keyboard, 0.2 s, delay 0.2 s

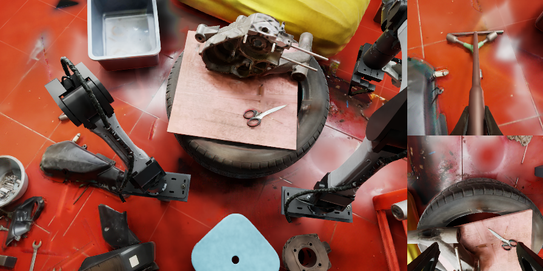R 436 663 428, -1 100 -1, -40 -1 -92, 92. L -412 915 434, -47 79 40, 64 0 77, 18. Camera 1066, 0 93 36, 100 0 0

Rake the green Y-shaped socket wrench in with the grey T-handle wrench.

L> x15
